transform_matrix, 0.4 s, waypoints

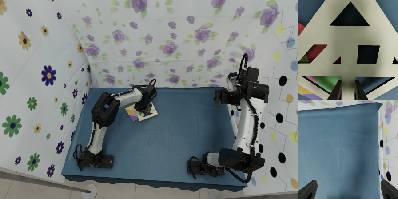R 269 -357 314, 45 0 -89, -2 -100 -1, 94. L 334 62 29, 8 -2 -100, -31 -95 -1, 19. Camera -185 -10 967, 55 4 -83, 6 -100 0
right matrix: 0.892 -0.016 0.452 0.269 -0.019 -1.000 0.002 -0.357 0.452 -0.010 -0.892 0.314; gripper: 0.094
left matrix: 0.946 -0.313 0.079 0.334 -0.313 -0.950 -0.018 0.062 0.080 -0.008 -0.997 0.029; gripper: 0.019

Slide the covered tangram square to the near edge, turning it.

left matrix: 0.987 -0.155 0.029 0.350 -0.155 -0.988 -0.018 0.108 0.031 0.013 -0.999 0.044; gripper: 0.015
